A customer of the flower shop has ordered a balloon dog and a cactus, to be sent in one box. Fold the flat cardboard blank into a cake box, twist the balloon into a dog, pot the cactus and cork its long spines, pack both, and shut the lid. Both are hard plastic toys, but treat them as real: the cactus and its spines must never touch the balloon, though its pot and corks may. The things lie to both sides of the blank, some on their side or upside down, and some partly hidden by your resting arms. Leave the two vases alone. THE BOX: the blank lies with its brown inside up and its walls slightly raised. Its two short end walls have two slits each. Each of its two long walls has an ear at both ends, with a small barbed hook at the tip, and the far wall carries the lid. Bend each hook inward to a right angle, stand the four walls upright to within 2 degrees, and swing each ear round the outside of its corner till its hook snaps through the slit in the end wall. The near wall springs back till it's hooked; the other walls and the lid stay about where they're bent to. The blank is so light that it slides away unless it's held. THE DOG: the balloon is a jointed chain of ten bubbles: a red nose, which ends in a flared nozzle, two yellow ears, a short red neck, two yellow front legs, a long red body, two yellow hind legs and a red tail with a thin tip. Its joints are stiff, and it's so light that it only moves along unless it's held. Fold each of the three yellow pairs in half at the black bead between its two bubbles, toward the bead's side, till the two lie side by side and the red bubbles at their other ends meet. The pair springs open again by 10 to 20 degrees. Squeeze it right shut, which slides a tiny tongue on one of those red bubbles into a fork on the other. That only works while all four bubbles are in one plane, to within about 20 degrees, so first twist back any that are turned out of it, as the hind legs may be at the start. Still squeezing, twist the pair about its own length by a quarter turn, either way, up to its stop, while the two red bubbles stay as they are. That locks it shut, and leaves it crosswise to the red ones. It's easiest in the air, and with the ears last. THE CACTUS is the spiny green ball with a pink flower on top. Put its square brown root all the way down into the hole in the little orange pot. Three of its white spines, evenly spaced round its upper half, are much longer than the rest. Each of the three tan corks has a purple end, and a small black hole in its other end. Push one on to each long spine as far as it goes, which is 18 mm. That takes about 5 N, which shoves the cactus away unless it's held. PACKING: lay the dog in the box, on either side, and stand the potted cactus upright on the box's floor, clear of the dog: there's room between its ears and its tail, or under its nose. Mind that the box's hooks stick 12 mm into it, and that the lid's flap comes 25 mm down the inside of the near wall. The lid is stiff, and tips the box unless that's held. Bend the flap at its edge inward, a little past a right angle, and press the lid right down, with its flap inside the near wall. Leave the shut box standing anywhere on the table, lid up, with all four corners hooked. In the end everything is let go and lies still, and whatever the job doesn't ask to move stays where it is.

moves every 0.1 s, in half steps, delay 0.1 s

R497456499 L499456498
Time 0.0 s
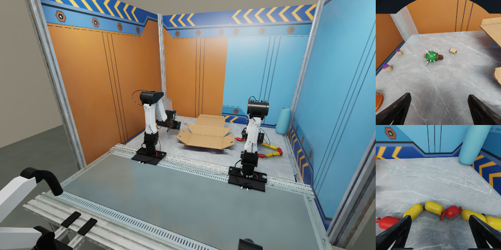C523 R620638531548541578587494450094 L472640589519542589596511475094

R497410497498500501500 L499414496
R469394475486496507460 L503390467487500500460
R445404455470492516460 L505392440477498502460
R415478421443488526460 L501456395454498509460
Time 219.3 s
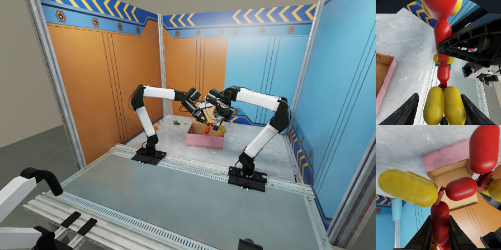C523 R552588495507571570410474536025 L529595496569554453484448416068

R500508496495494491490 L435448526498510501500
R495530521481514505490 L420478549496496512512
R488550547465534522490 L405512566494482524512
R478564572456550536490 L393536568490474531507
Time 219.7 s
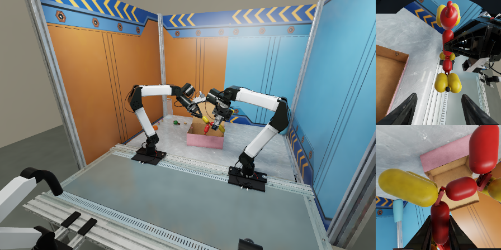C523 R552588496507571570412471538025 L522590505572555457487450415074

R459568579454554549490 L392544564487470533500
R452566576455556557490 L392550564487468535500
R449564575455558562490 L392558566485468535500
R448564573456560564490 L392560566485468535500
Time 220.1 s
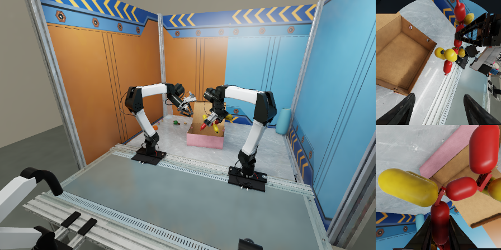C523 R551598511513587547441468574025 L504595524572565477519449416080

R448566571454560564490 L396560565485468535500
R448566571454562564490 L399562566484466536500
R448564571454562564490 L401564567481466535500
R445562570452564567490 L403560571481464535500
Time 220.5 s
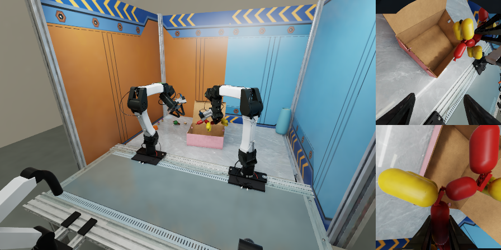C523 R548607526501596527482473595025 L487602540565576495548454425080

R446562567452564567490 L404558574482464532500
R453544539464542552490 L407552577486464531500
R459524511475522535490 L408546584488464530500
R466508489485504523490 L410540591492462529500
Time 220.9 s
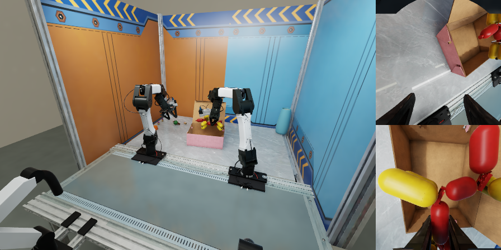C523 R545616538484598514519489598025 L471611554550586505573461443080

R470500488489498517490 L410540596492460529500
R476504488490494512490 L408542596492456529500
R478506487491492510490 L409544598492454529500
R479506489491492510490 L407544599493454528500
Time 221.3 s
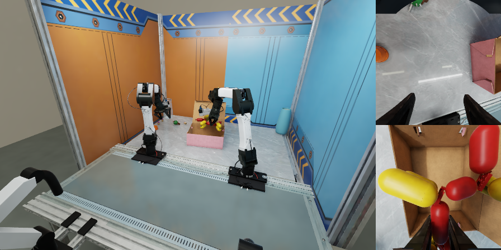C523 R544616538480597513523492597025 L455617570533593515589475463080

R481506488491492510490 L405546600493452528500
R481506488491492510490 L405548600493452528500
R481506488491492510490 L405552600493450528500
R481506488491492510490 L420572583492458524500
